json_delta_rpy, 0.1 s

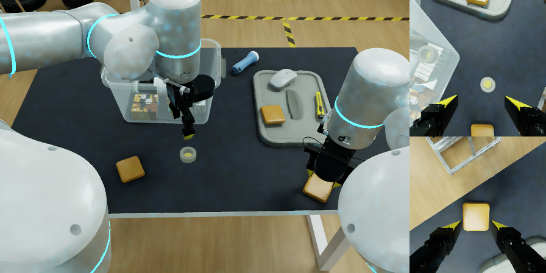R 539 -285 48, 0 0 -100, 55 83 0, 54. L 671 86 111, 3 -1 -100, -93 -37 -2, 81. Camera 53 44 795, 65 -2 -76, -2 -100 1

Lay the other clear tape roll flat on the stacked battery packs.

{"left": {"position": {"x": -4.2, "y": -1.3, "z": -12.8}, "rotation": {"roll": 0.4, "pitch": 0.3, "yaw": -2.0}, "grip": 1.00}}
